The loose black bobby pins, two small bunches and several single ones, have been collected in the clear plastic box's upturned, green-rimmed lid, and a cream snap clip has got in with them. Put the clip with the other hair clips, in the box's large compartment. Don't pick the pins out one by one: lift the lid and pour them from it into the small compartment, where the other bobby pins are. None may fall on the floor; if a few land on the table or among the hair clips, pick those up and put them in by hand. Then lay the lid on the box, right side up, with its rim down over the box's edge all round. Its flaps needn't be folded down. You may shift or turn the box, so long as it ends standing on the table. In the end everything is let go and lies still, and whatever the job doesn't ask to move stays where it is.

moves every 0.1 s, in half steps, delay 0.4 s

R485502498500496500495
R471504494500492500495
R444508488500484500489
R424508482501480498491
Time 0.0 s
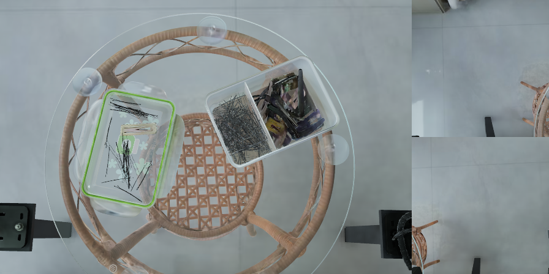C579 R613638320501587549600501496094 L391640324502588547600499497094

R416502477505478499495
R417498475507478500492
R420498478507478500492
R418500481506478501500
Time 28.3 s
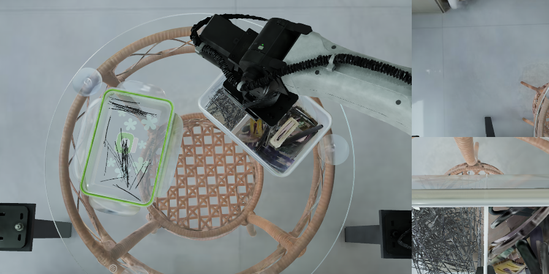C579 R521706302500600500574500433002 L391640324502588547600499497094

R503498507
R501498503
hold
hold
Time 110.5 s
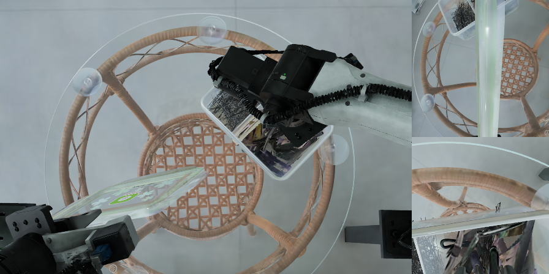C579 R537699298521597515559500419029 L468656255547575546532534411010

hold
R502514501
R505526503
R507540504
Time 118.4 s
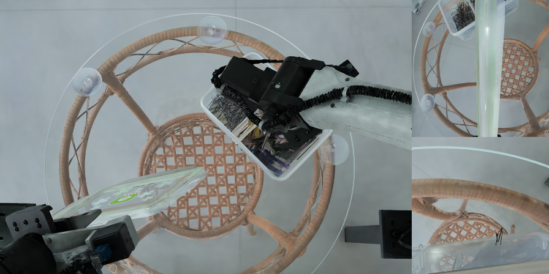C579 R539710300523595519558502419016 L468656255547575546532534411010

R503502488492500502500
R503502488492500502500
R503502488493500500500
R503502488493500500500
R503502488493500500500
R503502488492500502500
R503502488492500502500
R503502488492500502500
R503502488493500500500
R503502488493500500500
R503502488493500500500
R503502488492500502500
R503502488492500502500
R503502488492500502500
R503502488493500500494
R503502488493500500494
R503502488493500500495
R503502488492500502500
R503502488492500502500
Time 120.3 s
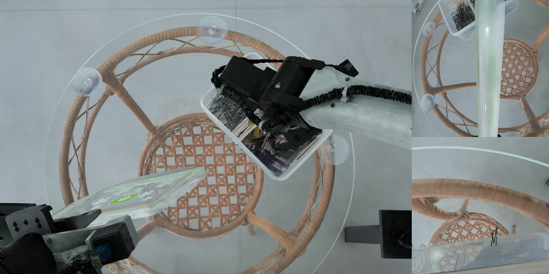C579 R539710300523595519558503419013 L468656255547575546532534411010

R501500491492500502490
R499498495493500500490
R498494496493500500490
R498488496493500500490
R496480495492500502490
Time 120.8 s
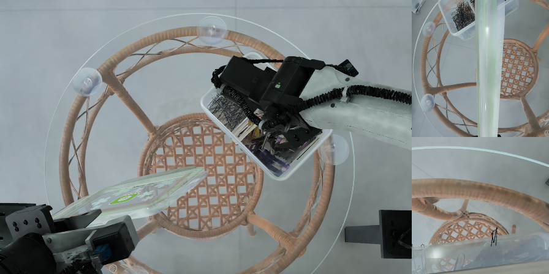C579 R539710300523595519558503419012 L468656255547575546532534411010

R496474495493500500490
R494466494493500500490
R494462494
R496462495
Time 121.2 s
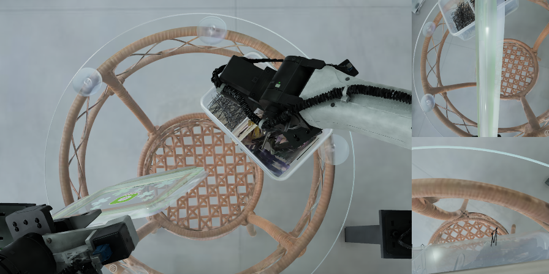C579 R539710300522596519558502419012 L468656255547575546532534411010

R497462493
R503468490
R503472490
R503476490
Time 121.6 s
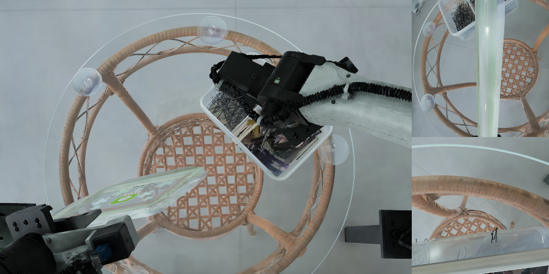C579 R538707300522596518558502419012 L468656255547575546532534411010

R502476492
R502476492
R502476492
R501478494
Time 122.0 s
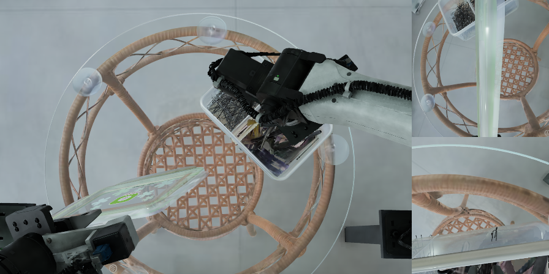C579 R538706300522596517558501419012 L468656255547575546532534411010

R501482494
R500486496
R501490498
R499490502
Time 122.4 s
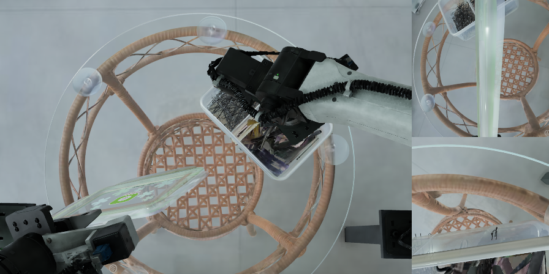C579 R538705300523596516558500419012 L468656255547575546532534411010

R496492502
R496494502
R497498501
hold
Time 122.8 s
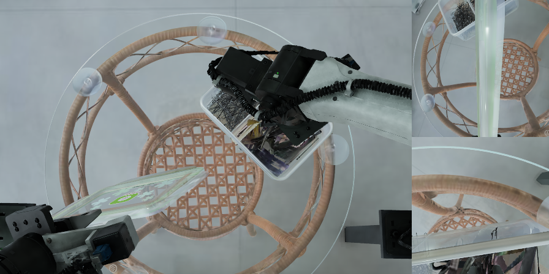C579 R538704299524596515558498419012 L468656255547575546532534411010

hold
R500488500
R502476497499498497490
R489462503499496497490
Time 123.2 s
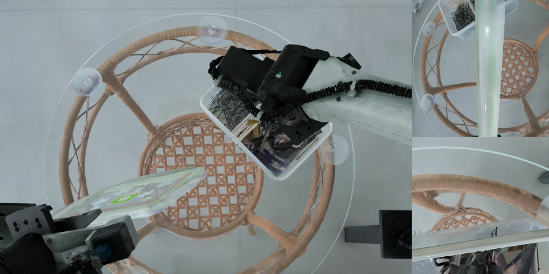C579 R538703299523596515558499419012 L468656255547575546532534411010

R479456508499494497490
R459468522499488497490
R447490529497484493490
R463514519494486487490
R462534521493486484490
R459536522493486484490
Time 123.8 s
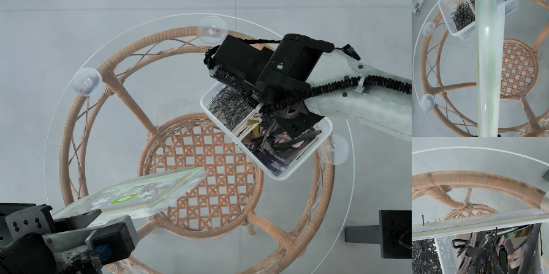C579 R535696302519597517558503419012 L468656255547575546532534411010

R458532524496486488490
R462540521496488491490
R470548515496490491490
R474552512496492491490
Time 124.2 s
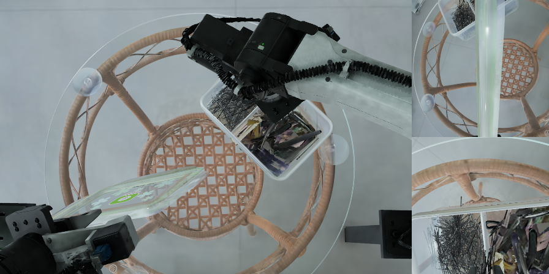C579 R526692307517597519562504422012 L468656255547575546532534411010

R484558507496494491490
R492560502496494491490
R495560501498496492490
R495562501498496492490
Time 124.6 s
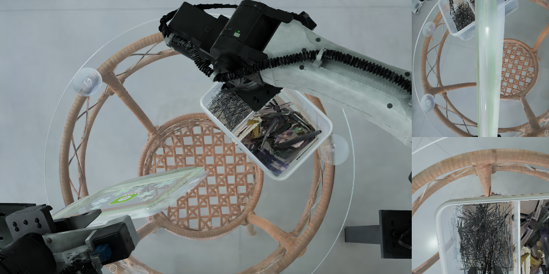C579 R519693311515597520565505424012 L468656255547575546532534411010

R497566498498496492490
R499570497496496491490
R502572497497496489490
R499570497496496491490
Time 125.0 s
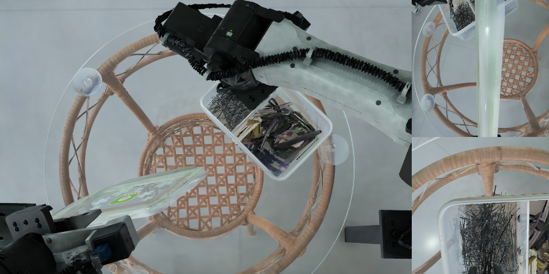C579 R518695312516597519566504425012 L468656255547575546532534411010

R499564497498496492490
R499558497498496492490
R498554499498496492490
R498550499498496492490
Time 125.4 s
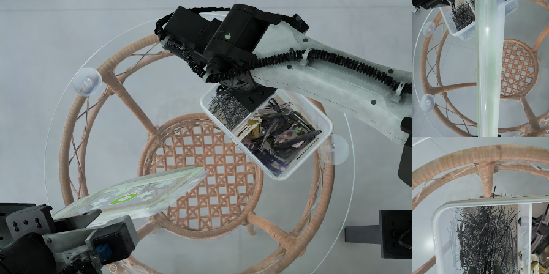C579 R518698311517597519566503425012 L468656255547575546532534411010

R498550499498496492490
R498550499498496492490
R499544497498496492490
R500526500
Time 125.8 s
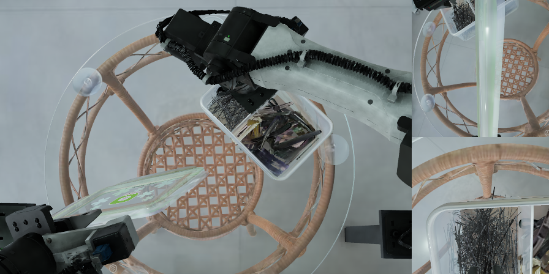C579 R519699311517597519566503425012 L468656255547575546532534411010

R499508502
R501498505
R503496502
R503496502
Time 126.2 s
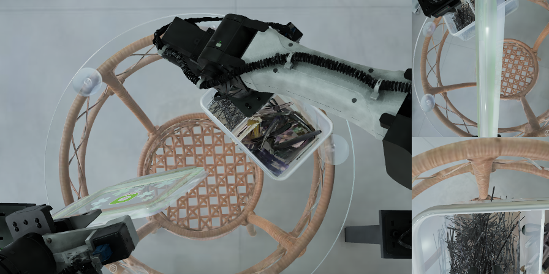C579 R518705311520597517567499426012 L468656255547575546532534411010

R503496499
R503496499
hold
hold
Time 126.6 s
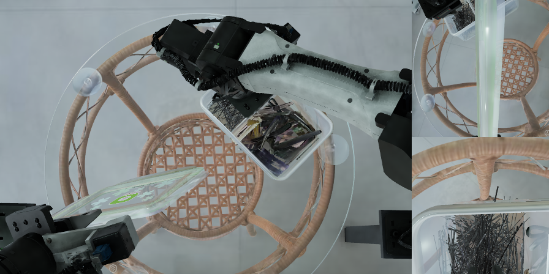C579 R518706311520596518567500426012 L468656255547575546532534411010

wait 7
R501498498500500500514
R503498499500500500512
R501498498500500500510
hold
R499496502
R499496502
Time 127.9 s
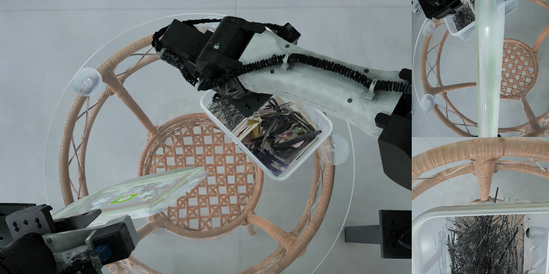C579 R518706311520596518567500426018 L468656255547575546532534411010

R508486495498500496500
R518478490495500492500
R512456491496500495500
R502434497499500502500
R488420493503498511500
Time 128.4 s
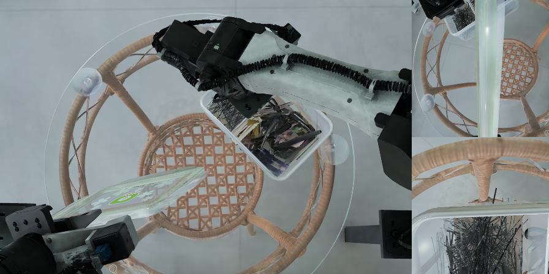C579 R519706311521596518567499426023 L468656255547575546532534411010

R487418483503496518500
R505430456499494518493
R522446436493492515493
R531468430489492510500
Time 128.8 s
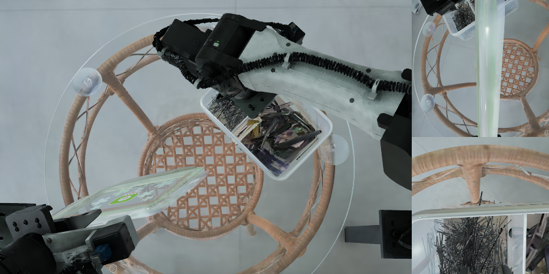C579 R521702310524596516567496426023 L468656255547575546532534411010

R529480429489490510500
R530484427488490512500
R526484429490492513500
R519480434491492515493
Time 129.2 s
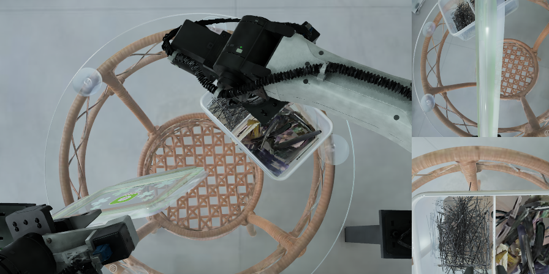C579 R523692304518597518570500428017 L468656255547575546532534411010

R512482442492492516493
R511488446492494514500
R506490455492496514500
R499494467494498513500
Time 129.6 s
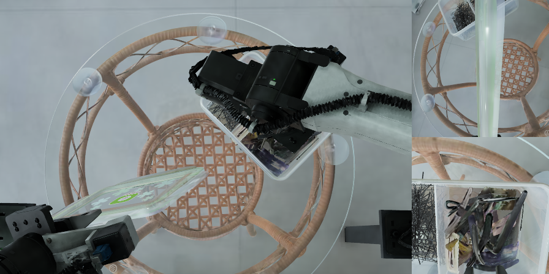C579 R532689292518597514573497432015 L468656255547575546532534411010

R498494473494498513500
R497494475496498511500
R496494476496498511500
R495494478496498511500
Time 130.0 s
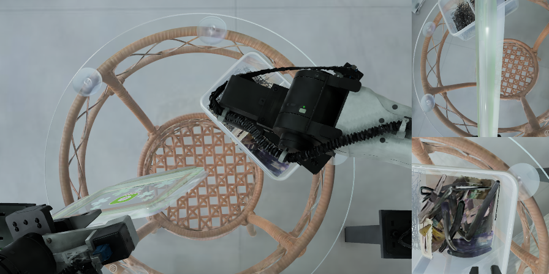C579 R537687285515598513576497435010 L468656255547575546532534411010

R495496478496500511500
R495496478496500511500
R495496478496500511500
R492496481496500511500
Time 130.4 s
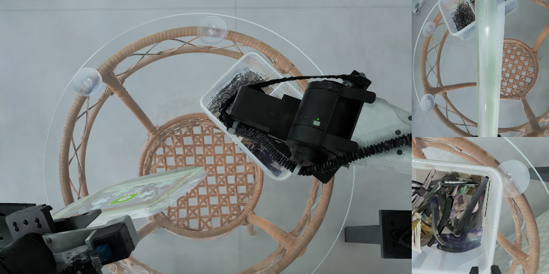C579 R539686282514598512577497437010 L468656255547575546532534411010

R489496487496502511500
R486498492497502510500
R484500492497502510500
R484500492497502510500
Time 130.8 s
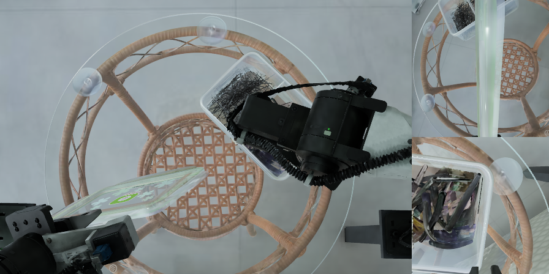C579 R540686279513598512579497438010 L468656255547575546532534411010

R485500493497502510500
R487500494498504508500
R490498497499504506500
R492498498
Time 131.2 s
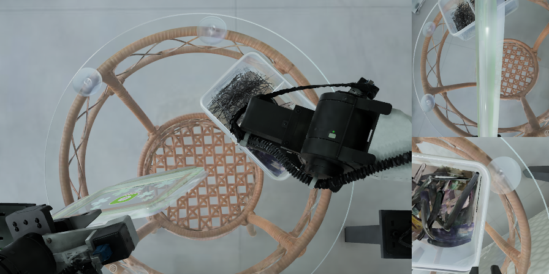C579 R541686279512599512579498439010 L468656255547575546532534411010

R496500500
hold
hold
hold
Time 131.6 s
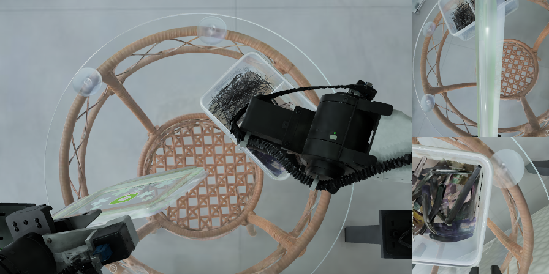C579 R539686278510599511578499438010 L468656255547575546532534411010

hold
R510518511495504504505
R521536520490510508505
R531556526486516512509
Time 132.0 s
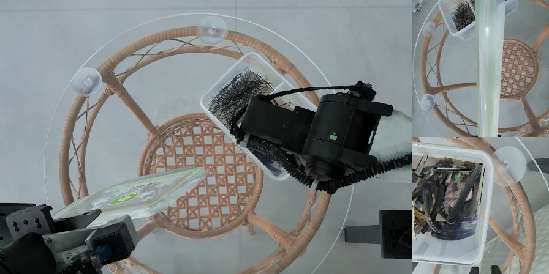C579 R539686278509599511578500437010 L468656255547575546532534411010

R530560532484516516507
R512544523488508516500
R497540517493500515500
R490536513497496512500
R494532510497496510500
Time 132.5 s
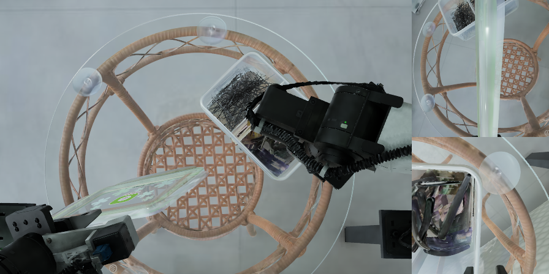C579 R544692280507600505572498431019 L468656255547575546532534411010

R496530511499496506500
R494530510500496504500
R496530507
R497528505
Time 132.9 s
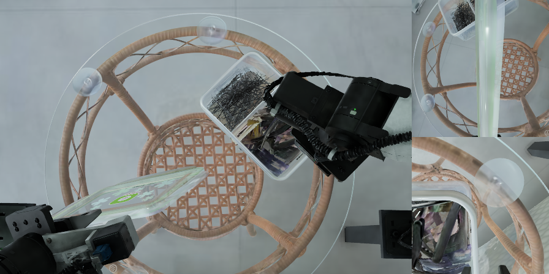C579 R546698281502600500569499428021 L468656255547575546532534411010

R499528506
R500530504
R502534504495496497500
R502534504496496495500
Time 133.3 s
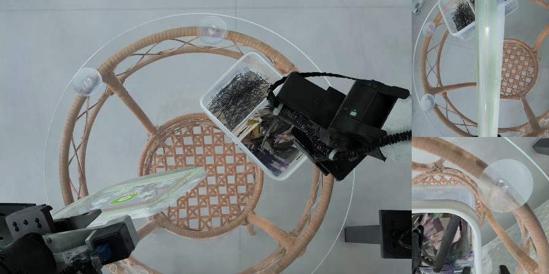C579 R545701282499600501569501427021 L468656255547575546532534411010

R502530504496496495500
R504526505496496495500
R505520503496496495500
R505520503496496495500
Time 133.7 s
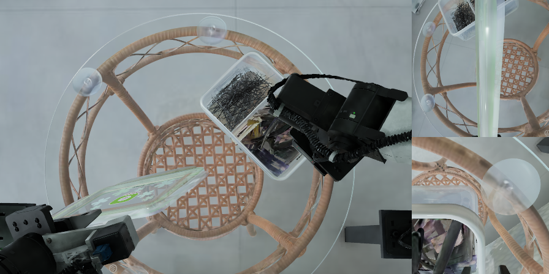C579 R544703282498600502569503427021 L468656255547575546532534411010

R508520502494496494500
R508520502494496494500
R507516500496496495500
R503508499
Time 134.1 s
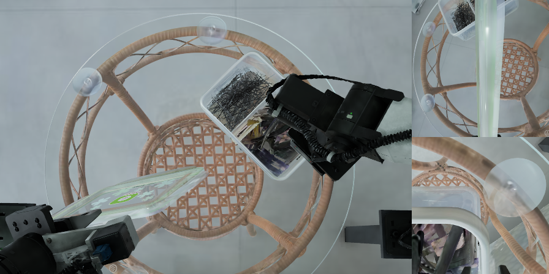C579 R544704282497600502569503428021 L468656255547575546532534411010

hold
hold
hold
hold
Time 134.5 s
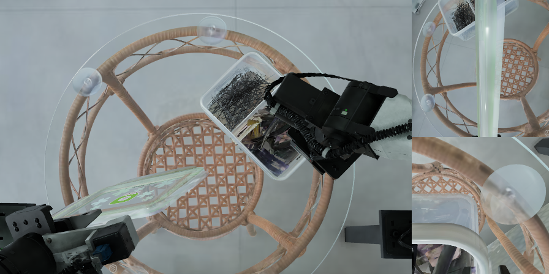C579 R545707283499600500570500428021 L468656255547575546532534411010

hold
R499504502
R499510502
R499514502
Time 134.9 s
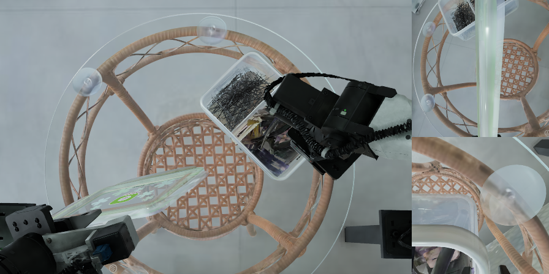C579 R545707283500600500571500429021 L468656255547575546532534411010

R500516500
R502516501
R500516500
R500516500
R500516500
R500516500
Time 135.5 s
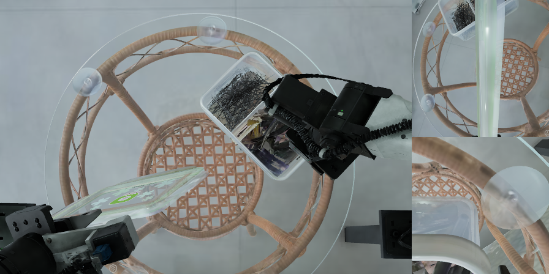C579 R545709283500600499571500429021 L468656255547575546532534411010

R499516502
R500516500
R500516500
R500516500
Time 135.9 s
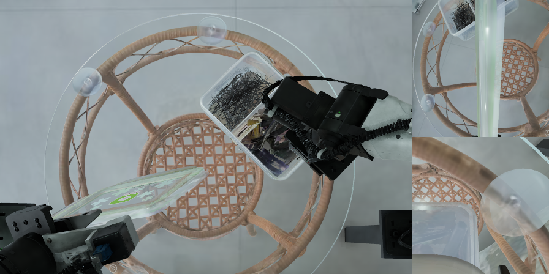C579 R545711283500600499570500429021 L468656255547575546532534411010

R500516500
R500516500
R500514500
R499510502
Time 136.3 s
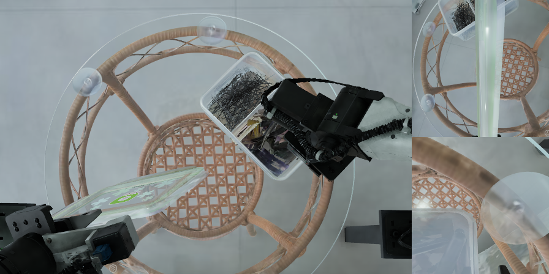C579 R545714283500600499570500429021 L468656255547575546532534411010

R499508502
R499508502
R499508502
R499508502
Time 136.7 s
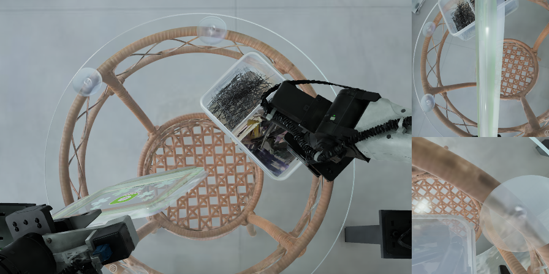C579 R545715283500600499570500429021 L468656255547575546532534411010

R500500500
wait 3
R502496501
R502490501
R503488502
R506486501
R509486501
R512486500
R512486500
R512486500
R510490499
R510492499
R506496501
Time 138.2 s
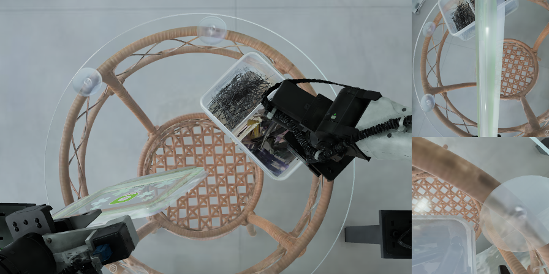C579 R545715283499600499570499429021 L468656255547575546532534411010

R506498501
R505502503
R503504502
R503504502
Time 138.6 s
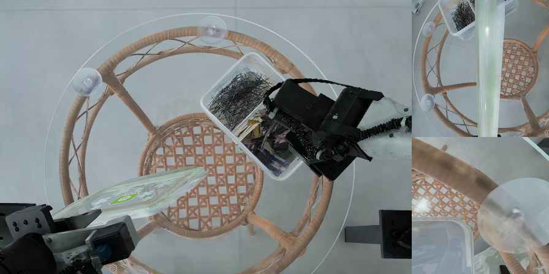C579 R545715283499600499570499429021 L468656255547575546532534411010

R503504502
R505504503
R505504503
R503504502
R503504502
R505504503
R503504502
R503504502
R502504504
R502504504503500499506
R502504504503500499506
R501504505503500499505
R499504506
R498504508
R497504510
R495504509503500499505
R495504509503502499505
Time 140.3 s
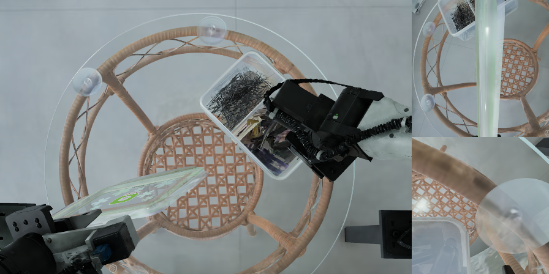C579 R546715282500600498570499429027 L468656255547575546532534411010

R493506512504502500505
R490506513
R489506514
R489506514
R488506516504502500505
